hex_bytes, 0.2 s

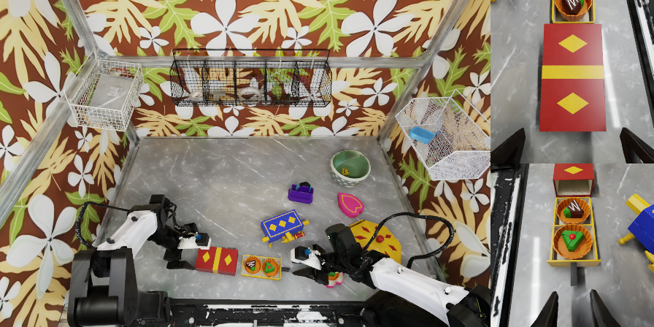R 160 840 255, -76 64 7, 10 1 99, 29. L -160 825 297, 56 83 -8, -13 0 -99, 92. Camera 888, 0 78 63, 100 0 0

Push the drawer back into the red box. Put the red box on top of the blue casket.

7F27F08D58187F17FFABB80D8008E87F4801805000
